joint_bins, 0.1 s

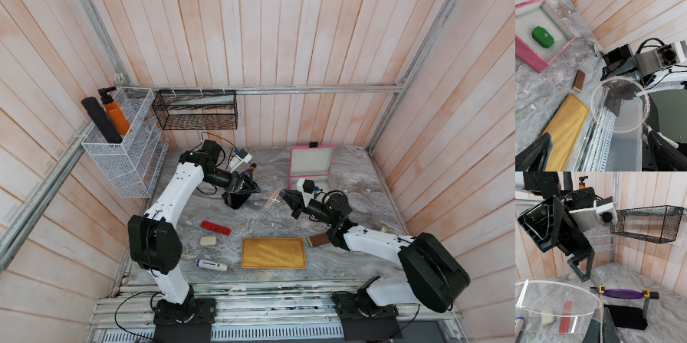R joints 31 80 31 55 -28 2, 306 -30 261, 51 86 8, 86 -51 0, 3. L joints -15 101 96 -70 65 16, 308 67 281, -13 -90 -42, -57 -28 78, 90. Camera -115 59 895, 63 -1 -78, -3 -100 -1

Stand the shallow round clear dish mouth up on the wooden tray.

134 120 130 105 139 131 0 132 130 130 120 117 147 227
